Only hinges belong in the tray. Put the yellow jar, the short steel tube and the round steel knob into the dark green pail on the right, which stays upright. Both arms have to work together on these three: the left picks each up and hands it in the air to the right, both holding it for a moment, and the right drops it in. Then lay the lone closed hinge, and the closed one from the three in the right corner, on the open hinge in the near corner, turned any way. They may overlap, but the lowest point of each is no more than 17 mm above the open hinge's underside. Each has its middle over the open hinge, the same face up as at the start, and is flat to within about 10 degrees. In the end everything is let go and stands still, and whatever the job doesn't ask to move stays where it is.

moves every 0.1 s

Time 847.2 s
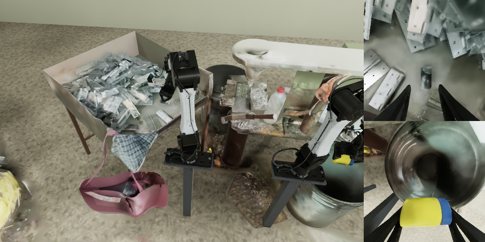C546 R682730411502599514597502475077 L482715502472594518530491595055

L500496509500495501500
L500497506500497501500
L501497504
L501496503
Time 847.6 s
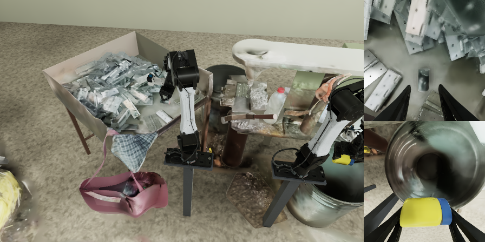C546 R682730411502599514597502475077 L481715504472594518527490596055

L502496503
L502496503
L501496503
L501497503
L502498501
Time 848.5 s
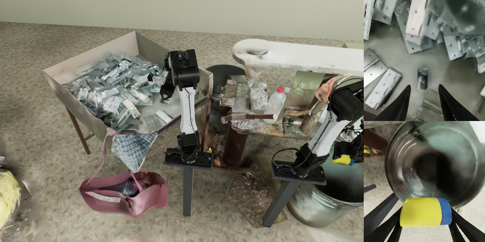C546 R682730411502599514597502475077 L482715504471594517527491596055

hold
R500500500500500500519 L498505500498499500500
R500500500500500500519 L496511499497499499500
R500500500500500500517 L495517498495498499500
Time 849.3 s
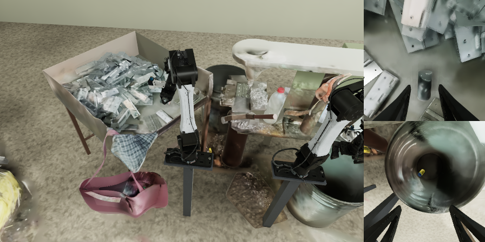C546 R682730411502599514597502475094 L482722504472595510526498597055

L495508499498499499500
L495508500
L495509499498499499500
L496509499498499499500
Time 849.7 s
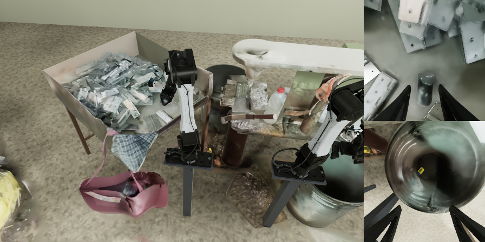C546 R682730411502599514597502475094 L482724503472596508526500597055

L495506499
L496504499
L496501499
L496501499
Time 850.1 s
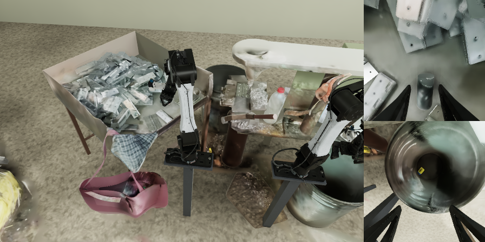C546 R682730411502599514597502475094 L482726503472596506526501597055

L496502499500499500460
L496501499500499500460
L496501499500499500465
L497501500500499500474
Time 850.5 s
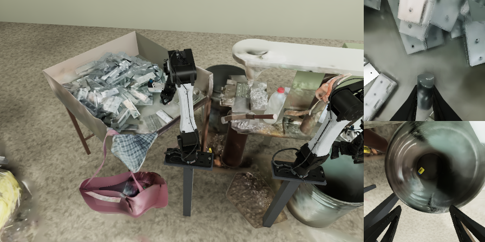C546 R682730411502599514597502475094 L481726503472596506525501597027

L499501500500500500474
L500501500500500500474
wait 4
R496490502503500500500 L500493500
R492480503506500501500 L500485500
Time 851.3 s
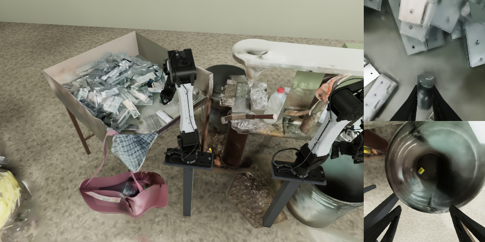C546 R682729411502599515597502475094 L481725503472596506525501597027

R484461507512500501500 L503469499500501498490
R476447509517500501500 L507454498501502497490
R470447512518498503500 L518452494504504493490
R466453514517497505500 L528453489507507490490
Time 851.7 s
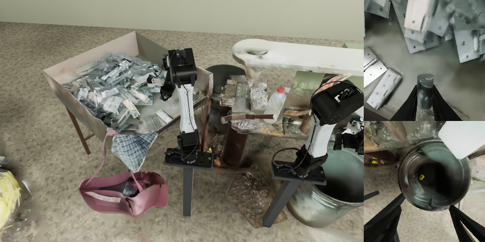C546 R679713414507595529597500474094 L482717504475597507525500597027

R465462515515496507500 L534458487508509487490
R464465516515496506500 L540469484508510486490
R465463517515496505500 L543478483507511484490
R467463517514496503500 L545482484508512484490
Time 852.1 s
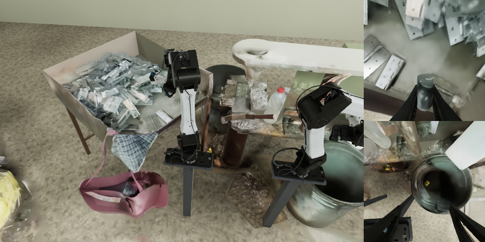C546 R670701418505591542597506477094 L490709499487598515530489595027

R467464518514496503500 L546481486509513484490
R465465519514495503500 L546479488511513484490
R465466519514495504500 L545478489512512484490
R463467520514494504500 L544478490513512484490
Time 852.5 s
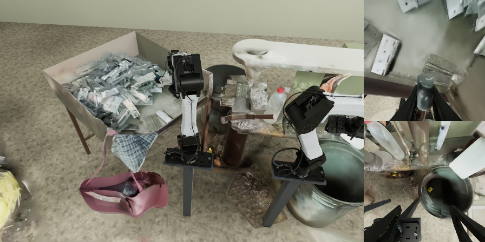C546 R662691422504585553598507481094 L501706494503598522536479591027

R462468521515493504500 L544478491513512484490
R461469521514493504500 L544478492513513484490
R460469520514493504500 L544478492514513484490
R460469520515492505500 L544477491514513484490
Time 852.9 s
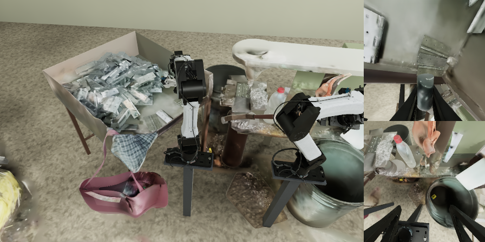C546 R653682427500578562599508489094 L510703490516595528540468586027

R461471519514493505500 L543477490514513484490
R461472519515491506500 L544476490515513483490
R460471519515490506500 L545476489515514482490
R464473517514491506500 L542477490514513483490
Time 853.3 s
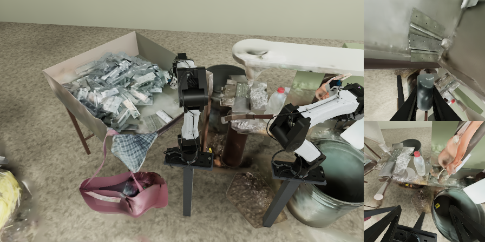C546 R640673433492568573600508503094 L521699485533588535542454578027

R464472516514489507500 L544474489515514482490
R464472515514489508500 L546473488516515481490
R470476513512491507500 L541475489515514483490
R469476512513489506500 L542472487515514482490
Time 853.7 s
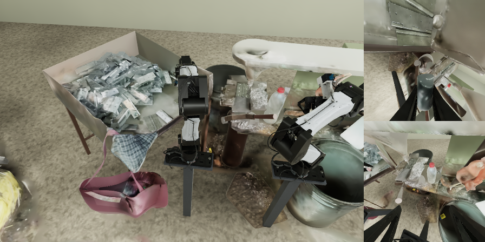C546 R629666437479558578598512517094 L531695481548579538542441569027

R469474513514487506500 L544470486516515480490
R477479511512490505500 L537474488514513483490
R476480511512489505500 L539471485515514481490
R474481511513487505500 L541468484515515479490
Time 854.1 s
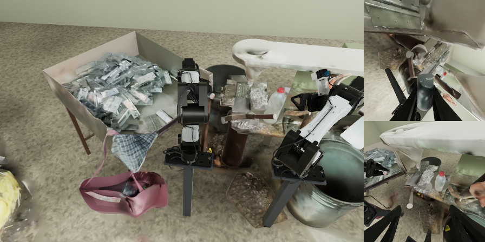C546 R620660439466549580594513532094 L539691477562568539539430560027

R479486509510489504500 L534471486513513482490
R478488508510488506500 L535467483514515481490
R476488509511487506500 L537465481516516480490
R467489508512482506500 L541462474517520477490
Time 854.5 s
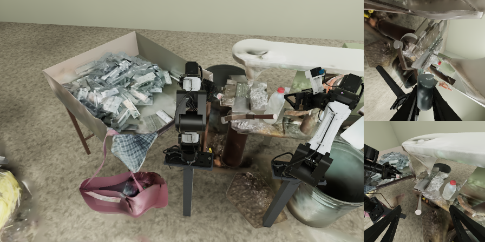C546 R611658440451540577587514548094 L548686471575555537534420550027

R465488508513481506500 L542458471517521476490
R468487509514482507500 L538454470517522475490
R469487509514483507500 L537453468518523476490
R468487507515483507500 L533451465518524476490
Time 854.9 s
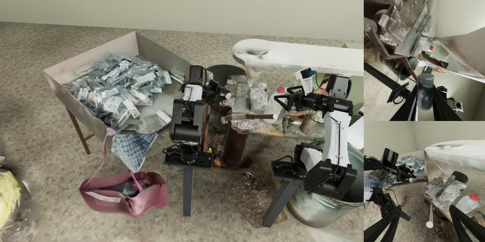C546 R599657441432529567572514568094 L557679464589536529524410536027

R466485505516482507500 L531450463518525477490
R466486503517483508500 L527449460518526478490
R466485502517484509500 L524448457518527480490
R478485503515491507500 L516458466516522484490
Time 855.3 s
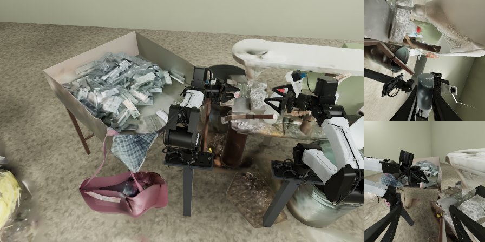C546 R587657439416517551553511584094 L565668456598517514513404523027

R480484503515493507500 L514460465516521486490
R480484503514494507500 L513464464515520488490
R477488501513493507500 L513465462515520489490
R481489505511496506500 L513469466514517490490
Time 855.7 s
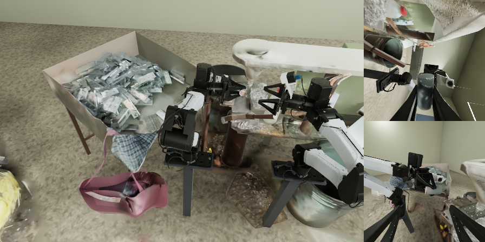C546 R579655437409508541541506591094 L569661449600507501507401514027

R486490509509499505500 L513476471512513492490
R489491511507502504500 L512481474510511493490
R491492510506503503500 L510483478510508494490
R493493509505503503500 L507485483509506495490
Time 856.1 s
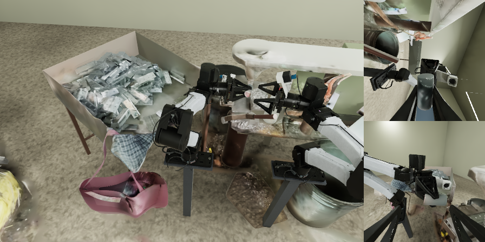C546 R574654437407504537537503593094 L573658444600503492504401510027

R495495509505504503500 L505486485509505495490
R496497510504504503500 L506488487508504496490
R496498509503504502500 L507489487508503496490
R495497510503504502500 L508490487507503496490
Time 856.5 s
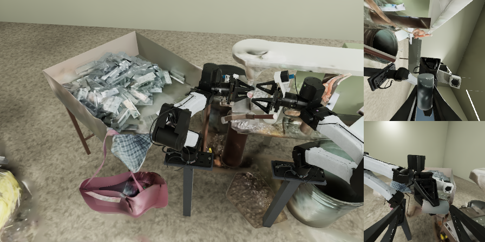C546 R572654438407503537537502593094 L575657442599503490504400509027

R497497509502504502500 L506490489507502496490
R499496508503504502500 L503490491507502496490
R501495507503504502500 L500490492507502496490
R501495505503504502500 L500490492507502496490
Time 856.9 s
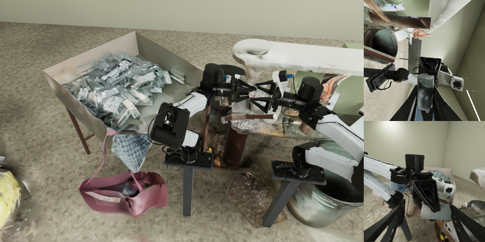C546 R572654439407503538538502593094 L576657442599503490504400509027

R501495505503503502500 L499490491507503496490
R501496505503503502500 L499490491507503496490
R501497504502503502500 L499491491507503497490
R500499503 L499494493505502498490
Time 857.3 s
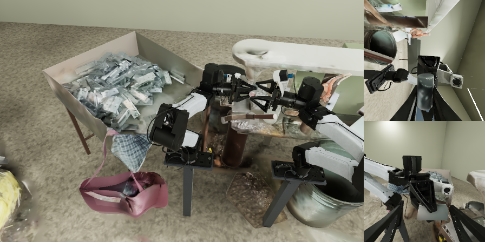C546 R572653440408501539539501592094 L576655441599501490502400505027

L500496495503502499490
L500499498
hold
hold
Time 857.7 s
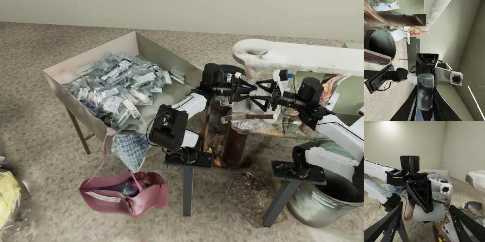C546 R572653440409500541541501591094 L576654440599500489501400503027

hold
hold
hold
hold
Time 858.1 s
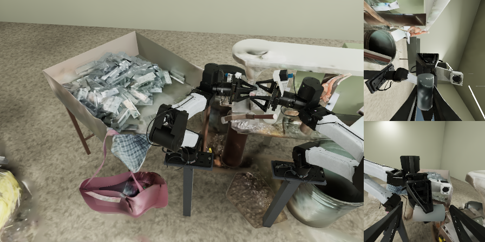C546 R572653440409500541541501591094 L576655439599500488501400502027

hold
R500501500500499499460
R500501500500499499460
R500501500500499499460
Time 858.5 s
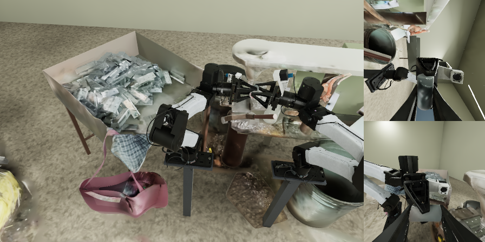C546 R572653441409500543543501591056 L576655439599501487501400502027

R499501497500498500460
R499500497500498500460
R499500497500498500460
R499500497
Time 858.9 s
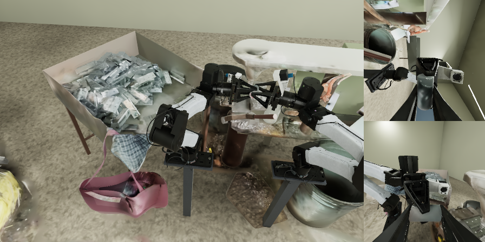C546 R572653441409500542542501591055 L576655439599501487501400502027

R499500497
R499500497
R499500497
R499500498
R499500498
R499500498
R499500497
R499500497
R499500498
R499500498
R499500498
R499500498
R499500498
R499500498
R499500498
R499500498
R499500498
R499500498
R499500498
R499500498
R499500498
R499500498
L500499500500499500533
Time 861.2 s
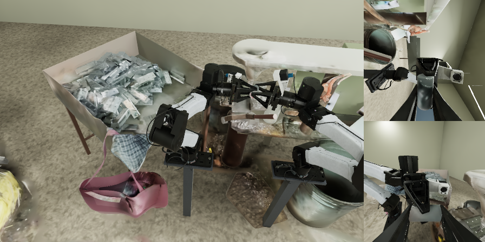C546 R572653441409500542542501591055 L576655439599501487501400502027

L500499500500499500533
L500499500500499500527
R505497511501507500490 L499502496
R507496515501510500490 L499503494500503500500
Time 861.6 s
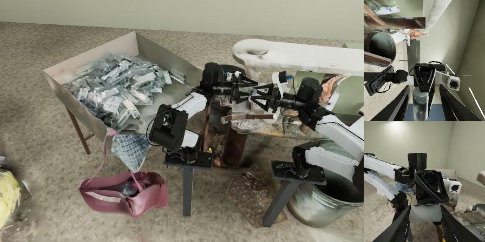C546 R570654437405501533533502595055 L576654441600500491501400502058

R507496515501510500490 L499503494500504500500
R506496514501509500490 L499503495500503500500
R505496512501508500490 L499504496
R510496507501506500490 L495503497
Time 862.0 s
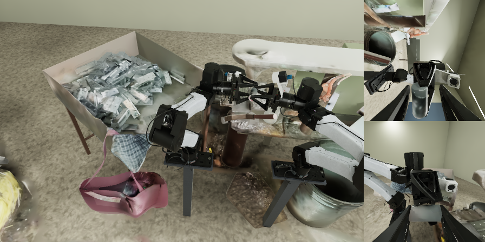C546 R571654439407502537537502593055 L576654440599500489501400502058

R514496502501505500490 L490503499
R527496499499506499490 L481506504502500501500
R535497496496507497490 L474510510504498501500
R528498493495504496490 L478512508503498502500
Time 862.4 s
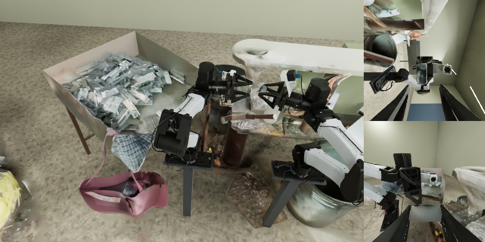C546 R582653442414503551551501586055 L570654443600500492500400499058

R525501493492505495490 L483518510507498503500
R525508497487508493490 L486523514512496505500
R533509499484513493490 L486527523515493506500
R534509498484515493490 L487527526518492507500
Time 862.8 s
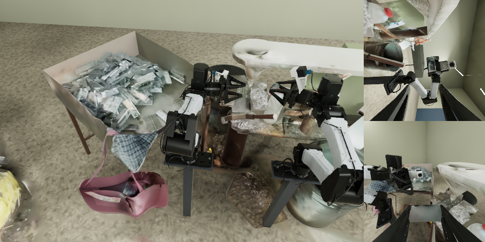C546 R593651444424512564565503576055 L565660447600505499504401489058

R533513495482515494490 L488525528520493507500
R531517494481515495490 L487523529522493508500
R531518492481515497490 L485523530523493509500
R530517490482515497490 L484523531523493510500
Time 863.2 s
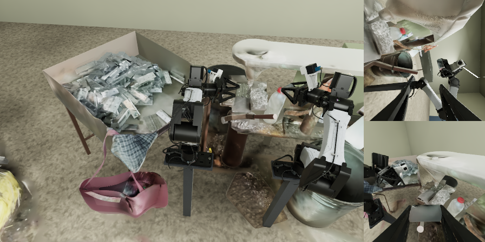C546 R607653445444528578582507557055 L561668457599512507513404474058

R530518487483516498490 L482522530523493511494
R529517486484516498490 L481522530523494512494
R530520485484516498490 L478522531523494513500
R529522484483515498490 L477523531522495514500
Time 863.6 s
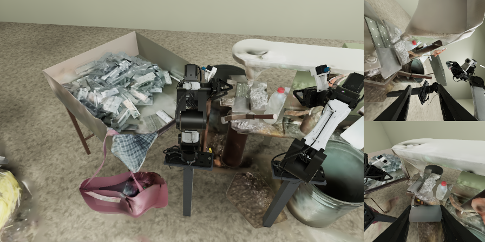C546 R621657443466542584594509534055 L556675467597519518525413457053

R529525483483514499490 L476522529521496514500
R527527482483513499490 L476521527520497514500
R517522485487508500490 L481516520516499511500
R515521485488507501490 L481515518514499511500
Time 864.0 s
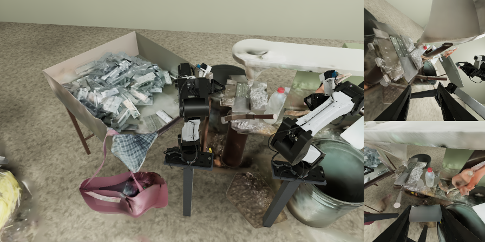C546 R632664439482555581598510515055 L550680474593526525536424446053

R519522484488508501490 L480514519514499511500
R521521485488509501490 L479514519513499510500
R522524484488507502490 L479514519512499510500
R522526484488506503490 L479514518511500510500
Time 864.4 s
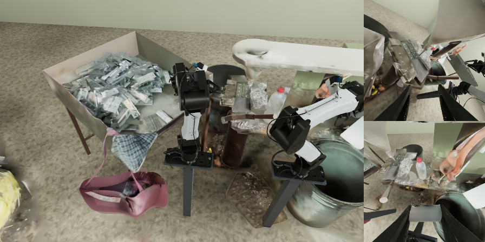C546 R640670435493565576600508503055 L544684480590531530543435438053

R524529482487507504490 L478514519511500510500
R514523487490504504490 L483511514508500508500
R514524488491504504490 L483511512508501508500
R518526487491504503490 L481512513508501508500
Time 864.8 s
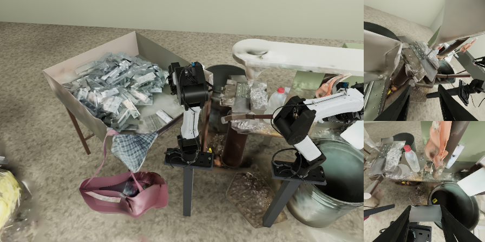C546 R650677429499575566600507493055 L538688486587535534549447431053

R524531485490506504490 L477513518509500509500
R518526488492504505490 L482512513507500508500
R517527488492503504490 L483512513507501508500
R518529487491503504490 L481512515508501508500
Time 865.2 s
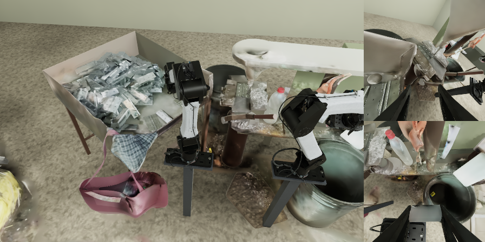C546 R658685425501582558599508486055 L532691491584538538552457426053

R521534485490503504490 L476514519508501509500
R515528489492502504490 L481513514506501508500
R514530489492502503490 L482513514506502508500
R514532488491502503490 L481514515507502508500
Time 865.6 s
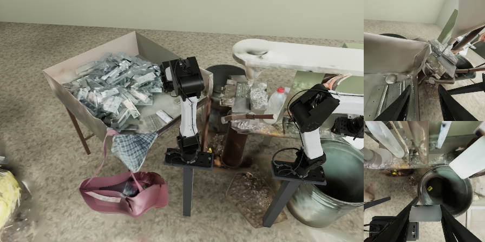C546 R666694421503587549598507482055 L527694497581542541555468423053

R516538486489503504490 L477516519507502509500
R512532489492503504490 L481514514505501507500
R512532490491503503490 L483514516506502508500
R512535490491503503490 L484515517506503508500
